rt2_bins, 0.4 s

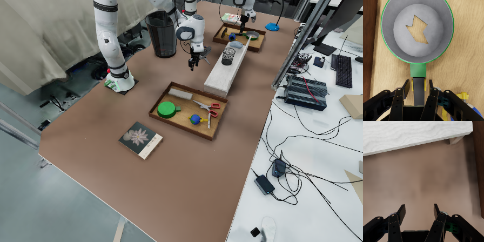R 403 -175 75, -1 0 -100, -11 -99 0, 63. L 537 557 31, 0 0 -100, 25 -97 0, 44. Camera 839 -1129 866, -29 49 -82, 87 49 -1

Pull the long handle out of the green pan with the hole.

0 137 82 131 129 129 148 75 128 128 128 128 128 128 125
